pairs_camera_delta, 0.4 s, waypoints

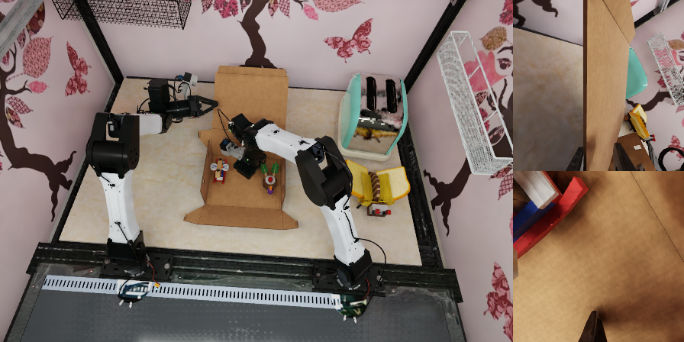R -36 7 1032, -20 47 86, 55 -67 50, 0. L -144 -224 1024, 94 -18 30, 32 6 -95, 23. Camera 915, 2 -50 -87

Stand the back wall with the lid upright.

R: position x=+1 y=+9 z=+11 rotation rx=-0.5 ry=+0.7 rz=-0.1 | L: position x=+4 y=+16 z=-67 rotation rx=+18.9 ry=+0.3 rz=+4.2 grip=-1
